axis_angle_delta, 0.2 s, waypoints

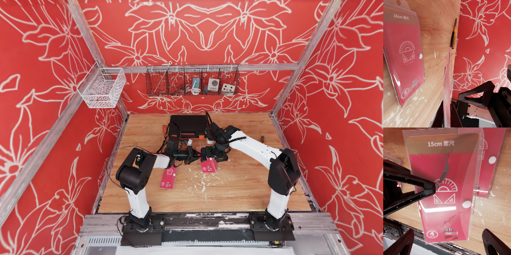R 272 -29 133, -3 29 -96, 12 -95 -29, 89. L 318 19 103, 13 -94 -31, 7 -30 95, 8. Camera -131 61 897, 64 1 -77, -1 -100 -2

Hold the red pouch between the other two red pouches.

right position: 1.5 -2.0 0.0; rotation: 0.92 0.35 0.21 3.9; gripper: 6.4
left position: 0.1 -0.1 0.5; rotation: -0.54 -0.82 -0.16 1.1; gripper: 0.0
